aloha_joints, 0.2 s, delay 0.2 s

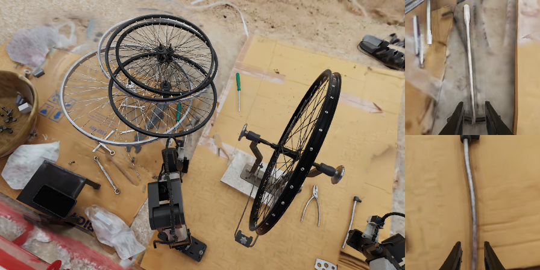R joints -33 100 59 -25 -13 -27, 343 -388 57, 45 -2 -89, -6 -100 -1, 28. L joints 37 101 32 16 14 16, 312 396 -1, 62 17 -77, 28 -96 1, 28. Camera 52 143 1040, 36 19 -91, 47 -88 0
[0.647, 1.757, 0.567, 0.282, 0.240, 0.277, 0.30, -0.581, 1.744, 1.025, -0.440, -0.228, -0.466, 0.30]

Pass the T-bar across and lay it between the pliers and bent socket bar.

[0.657, 1.849, 0.558, 0.416, 0.281, 0.325, 0.31, -0.581, 1.744, 1.025, -0.440, -0.228, -0.466, 0.30]
